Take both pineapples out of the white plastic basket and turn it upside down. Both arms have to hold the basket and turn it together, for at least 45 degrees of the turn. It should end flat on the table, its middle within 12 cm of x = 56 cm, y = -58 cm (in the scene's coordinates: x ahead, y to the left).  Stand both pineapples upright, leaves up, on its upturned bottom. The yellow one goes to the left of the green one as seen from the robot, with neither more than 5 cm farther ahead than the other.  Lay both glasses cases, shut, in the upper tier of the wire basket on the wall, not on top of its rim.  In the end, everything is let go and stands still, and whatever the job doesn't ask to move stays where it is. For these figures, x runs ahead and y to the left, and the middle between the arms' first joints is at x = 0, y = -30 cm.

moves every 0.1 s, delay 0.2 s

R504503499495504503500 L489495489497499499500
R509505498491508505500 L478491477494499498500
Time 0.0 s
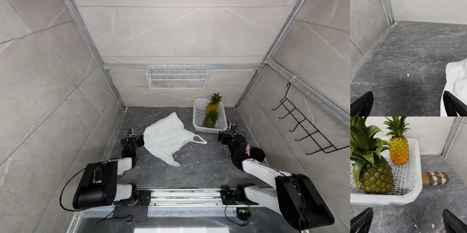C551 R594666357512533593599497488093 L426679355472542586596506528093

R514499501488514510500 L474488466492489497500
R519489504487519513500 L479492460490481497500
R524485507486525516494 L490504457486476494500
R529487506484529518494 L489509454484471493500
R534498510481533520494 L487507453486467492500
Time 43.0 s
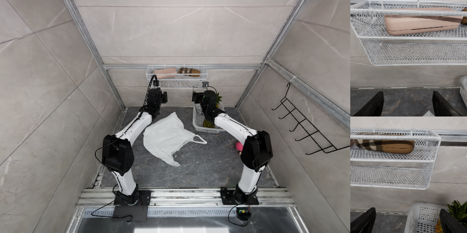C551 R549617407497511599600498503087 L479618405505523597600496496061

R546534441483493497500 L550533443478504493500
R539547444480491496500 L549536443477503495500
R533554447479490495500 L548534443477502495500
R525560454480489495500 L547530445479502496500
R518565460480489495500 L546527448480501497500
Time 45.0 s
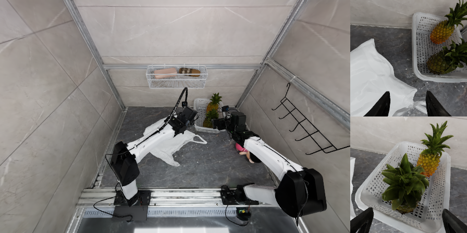C551 R578647372487550586598494519093 L523640365523564573597479487046

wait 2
R497504511
R494509522502501500500
R492516534502501500495
R490517542503501500495
R489510544505501501490
R489503544507500501493
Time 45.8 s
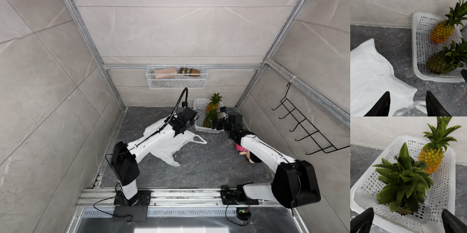C551 R577654376487553584598494519090 L523640365523564573597479487046

R490500540507501501490
R492501536505501501493
R493497526505501501500
R495494518504501501500
R496492512504501501500
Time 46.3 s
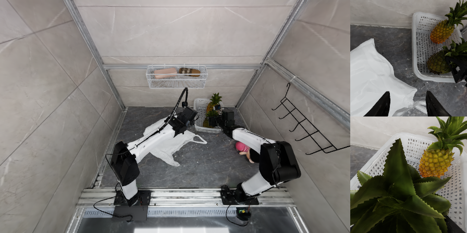C551 R575661388487554583598494519076 L523640365523564573597479487046

R496492511504500501500
R496493510504500501500
R496494510504501501500
R496495508503501500500
R497497505
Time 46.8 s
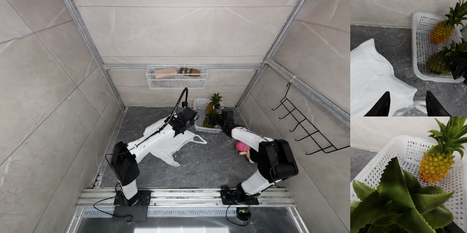C551 R575661390487552584598494519076 L523640365523564573597479487046

R499498503
hold
hold
R501502499
hold
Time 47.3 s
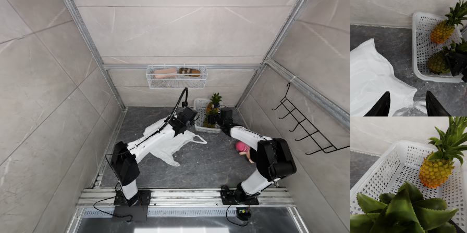C551 R574659392488550586598493518076 L523640365523564573597479487046

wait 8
R500501499499500500464
R500501499499500500464
R500501499499500500481
hold
hold
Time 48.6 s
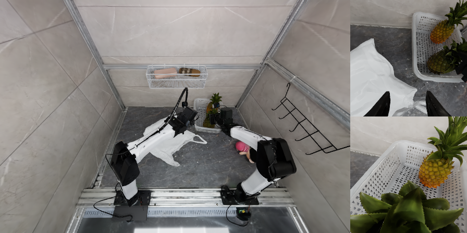C551 R574659392488550586598493518041 L523640365523564573597479487046

hold
R500501499500500500460
R500501500500500500460
R500500500500500500471
R500500500500499500472
R500500500500499500472
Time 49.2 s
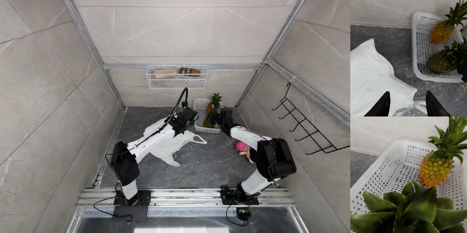C551 R574660392488550586598493518029 L523640365523564573597479487046

R500500500500500500472
R500502499
R500503498498500500490
R501492495497500500490
R502480492496500500490
R502456490496500499490
R502431488
R508410496
R514402502506501501490
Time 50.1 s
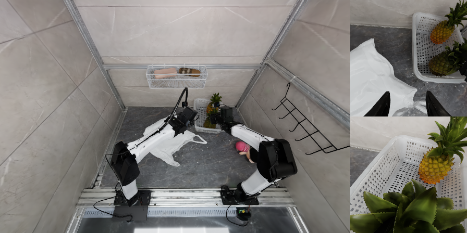C551 R574657390489556582598493518029 L523640365523564573597479487046

R529412514507504501490
R544430522506507501490
R554443530504508500490
R555454536503508499490
R559469536501508499490
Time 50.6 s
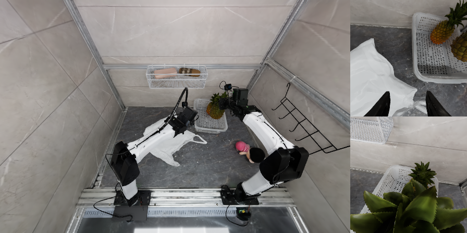C551 R584623396493549587599495511029 L523640365523564573597479487046

R563477533502509499490
R568495527501511499490
R571508524501512499490
R566524524501511499490
R562531528502510498490
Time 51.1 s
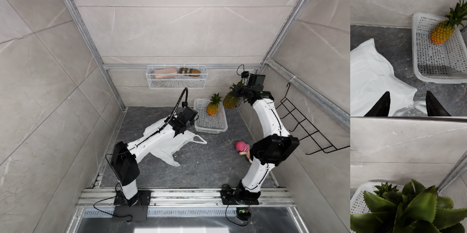C551 R611615410508548587600495494029 L523640365523564573597479487046

R556536531504509498490
R552536535506509497490
R549530535508508497490
R547526535510508496490
R536515528511506496490
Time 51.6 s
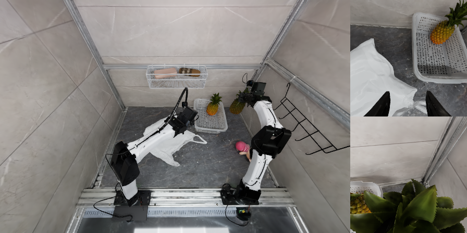C551 R634639419519557580598495480029 L523640365523564573597479487046

R526507522512504496490
R514503516512502496490
R508508512512501496490
R505518508508501497490
R504520505507501498490
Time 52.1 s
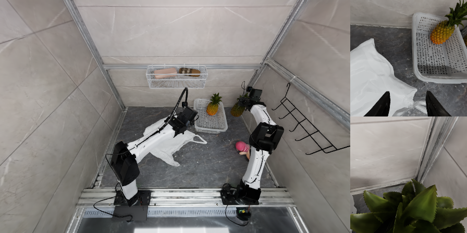C551 R644655425524556579597494475029 L523640365523564573597479487046

R505501507508501498490
R504498505506501498490
R503498502503501499490
R503498502503501499490
R503499502
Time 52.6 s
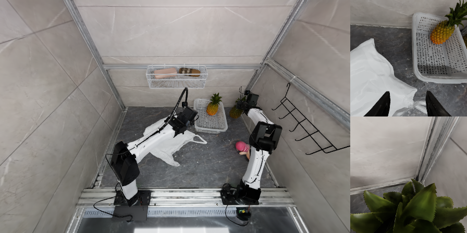C551 R644662426525553581596494474029 L523640365523564573597479487046

R503499502
R502499501
R502498501
hold
hold
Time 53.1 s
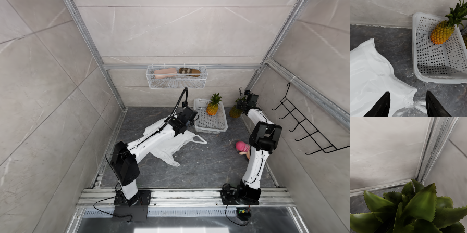C551 R645662427526551582596493474029 L523640365523564573597479487046

hold
R501499500500500500540
R501499500500500500540
R501499500500500500540
R501500499500500500510
R500500499500500500505
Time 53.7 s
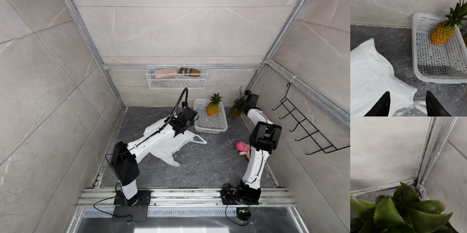C551 R645662427526550582596493473067 L523640365523564573597479487046

hold
hold
hold
R500501499
R500500500
R496492488
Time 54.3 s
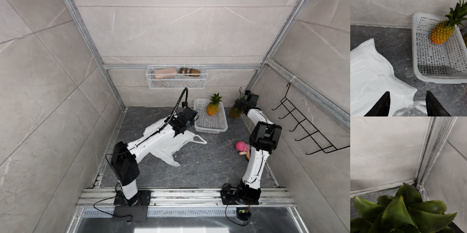C551 R645662427526550583596493473074 L523640365523564573597479487046

R492484476
R487473461
R485453456504499499500
R478454456505496499517
R472460460505493498517
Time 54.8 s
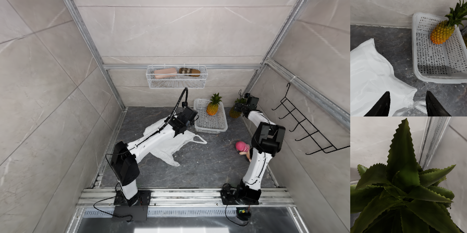C551 R642663418525555580596494473074 L523640365523564573597479487046

R455471478504490499511
R438481496502487499500
R421483511502483499500
R409485515501482499500
R412483514501483499500
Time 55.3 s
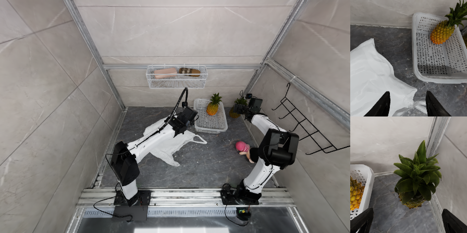C551 R630653406520552583598494480092 L523640365523564573597479487046

R418480513501484499500
R436478511502488499500
R452481511502491500500
R474492506500495500500
R487500503
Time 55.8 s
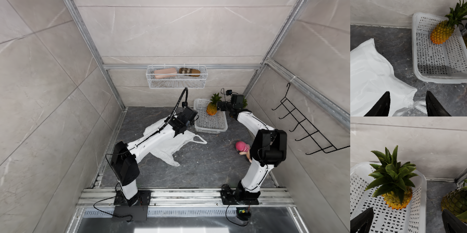C551 R596647412501550587600494502092 L523640365523564573597479487046

R496505502
R496505502
R496505502
R496505502
R498504502
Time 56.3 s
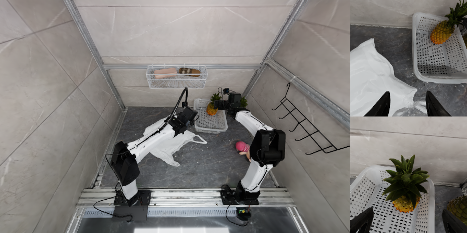C551 R592645413498549587600494505092 L523640365523564573597479487046

R499502502
hold
hold
hold
hold
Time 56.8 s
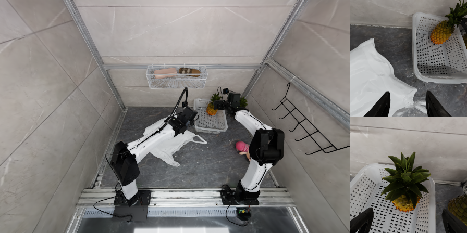C551 R592647413498551586600494505092 L523640365523564573597479487046

hold
R498505511
R497511522
R496519533500500500496
R496526536
R495525534499500500490
R496520532500500500493
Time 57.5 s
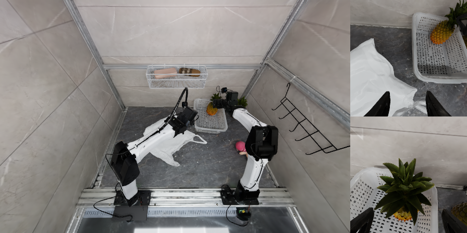C551 R592650421498550586600494505090 L523640365523564573597479487046

R496514528500500500489
R497511525501500500493
R497508515
R498506506
R497504500
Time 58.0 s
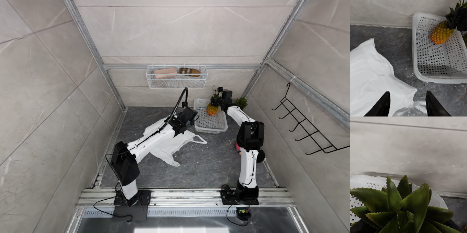C551 R591658434499550587600494505076 L523640365523564573597479487046

R497501500
R497500500
R497501500
R498501500
hold
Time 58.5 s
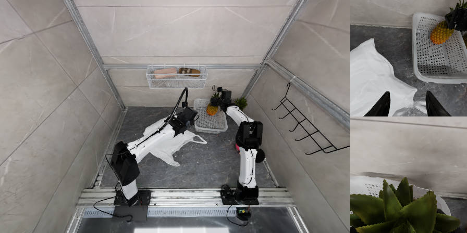C551 R591659435499550587600494505076 L523640365523564573597479487046

hold
hold
hold
R501501500500500500464 L507507508501500499500
R501501500500500500464 L514515516
R500501500500500500460 L524532529
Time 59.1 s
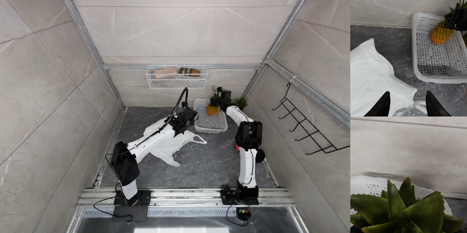C551 R590659435498550586600494505068 L523640365523564573597479487046

R500501500500500500460 L531543539
R500502499499500500468 L533543545
R501503498499500500472 L533538545503500497500
R500492495498499500472 L525524539504500497500
R499480492496499500472 L518513534504500497500
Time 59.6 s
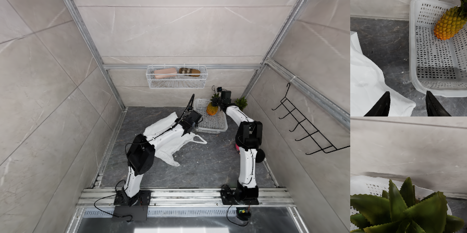C551 R590659435498550586600494505029 L534660374522567571598482487046

R498456488496499500490 L508499523504500497500
R498433486 L503491516504499497500
R499411482503499500490 L500488511503499498500
R499402477506499500490 L500489509503500498500
R503407461506500500490 L499490509
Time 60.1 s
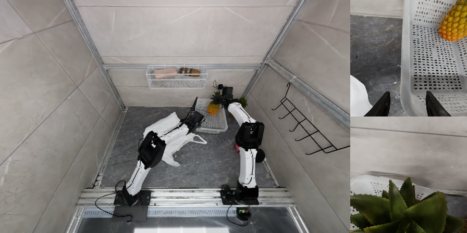C551 R590650433498555584600495506029 L540668382523566571597481487046

R507407447506500499490 L498493508
R519410435507503499490 L498494507
R530412431509505499490 L499495505
R548433434508509499490 L500498502
R563455440507513499490
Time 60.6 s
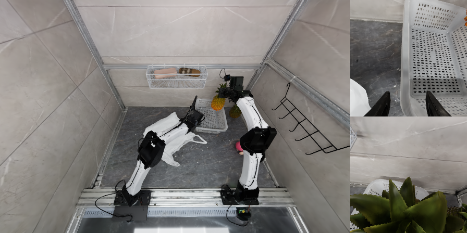C551 R591625419498554584600495505029 L539666384523564573597479487046

R572482450506515499490 L501502499
R572497459506515499490
R567508474508514498490
R562510486511513497490
R556515496513511496490
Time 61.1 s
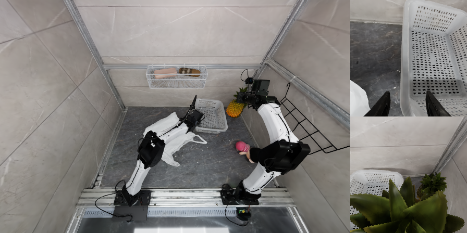C551 R617622398514557581599495487029 L539665384524564573597479487046

R553518503514510495490
R546516506515508495490
R540517509514507495490
R529518510512504495490
R521518509510503496490
